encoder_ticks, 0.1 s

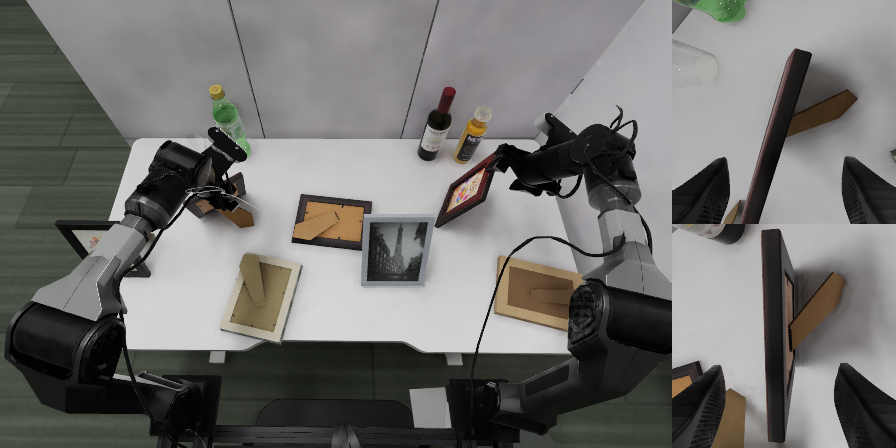R joints -12 104 -92 18 65 11, 432 -338 220, 40 24 -88, -38 -83 -40, 58. L joints -16 92 -79 17 59 18, 391 261 220, 39 16 -91, -53 -77 -36, 59. Camera 3 -5 848, 44 2 -90, 3 -100 -1
1915,3234,1001,2252,2792,2175,58,1867,3096,1152,2243,2719,2252,59

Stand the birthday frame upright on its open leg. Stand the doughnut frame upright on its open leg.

1916,3230,1001,2253,2782,2169,57,1866,3119,1124,2267,2755,2339,61
